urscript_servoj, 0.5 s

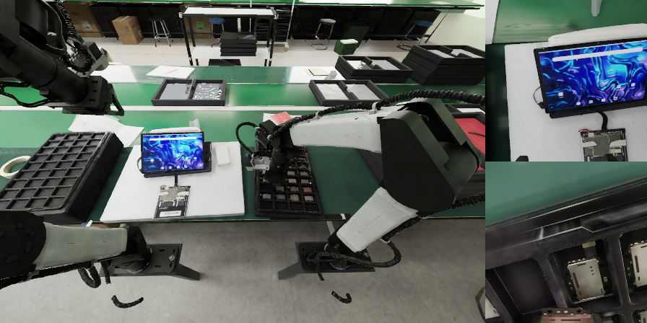R joints 33 97 59 -51 0 -37, 239 -125 35, 1 2 -100, 94 -35 0, 28. L joints 11 76 98 -84 6 11, 274 314 311, 49 -1 -87, -3 -100 0, 45. Camera -77 -1 558, 62 -2 -79, -2 -100 1
servoj([0.5702, 1.6847, 1.0272, -0.8948, -0.0049, -0.6438]) # right
rq_move(180) # right
servoj([0.1929, 1.3258, 1.7171, -1.4600, 0.1097, 0.1904]) # left
rq_move(133) # left

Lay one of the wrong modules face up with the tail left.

servoj([0.4756, 1.7840, 1.2610, -0.9724, -0.0610, -0.9687]) # right
rq_move(190) # right
servoj([0.0522, 1.2893, 1.4944, -1.2136, 0.3858, -0.1467]) # left
rq_move(193) # left
